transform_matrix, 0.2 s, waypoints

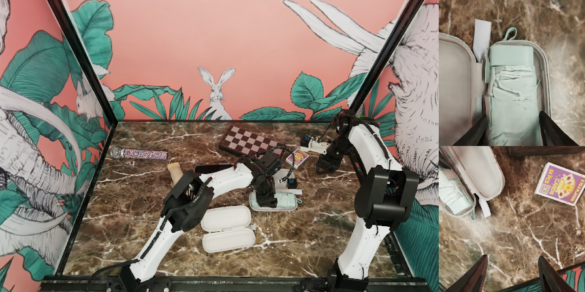R 390 -323 137, 8 14 -99, 86 -50 0, 60. L 307 -148 33, 0 -49 -87, -100 1 0, 58. Camera -133 55 895, 63 0 -78, 1 -100 0
right matrix: 0.497 0.864 0.084 0.390 0.853 -0.504 0.136 -0.323 0.160 0.005 -0.987 0.137; gripper: 0.060
left matrix: -0.009 -1.000 -0.004 0.307 -0.872 0.010 -0.490 -0.148 0.490 -0.001 -0.872 0.033; gripper: 0.058

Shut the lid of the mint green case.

right matrix: 0.497 0.863 0.085 0.390 0.853 -0.504 0.134 -0.323 0.159 0.006 -0.987 0.137
left matrix: 0.015 -1.000 0.005 0.308 -0.869 -0.016 -0.494 -0.144 0.494 0.003 -0.869 0.077; gripper: 0.057
